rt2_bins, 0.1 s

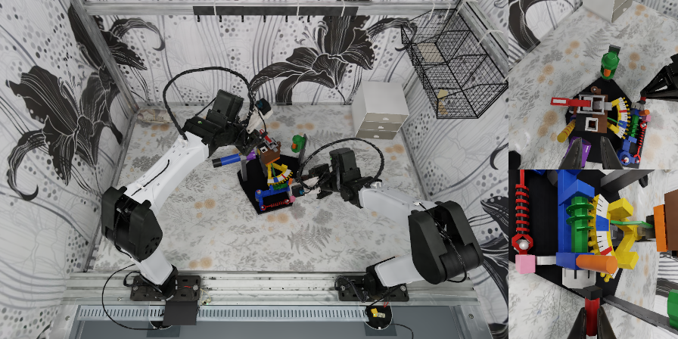R 326 -123 93, 47 56 -68, 72 19 66, 11. L 377 33 250, 42 -57 -70, -80 -59 -1, 16. Camera -125 39 903, 52 1 -86, 0 -100 -1

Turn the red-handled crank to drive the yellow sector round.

0 127 128 127 128 128 128 255 128 128 128 128 128 128 210
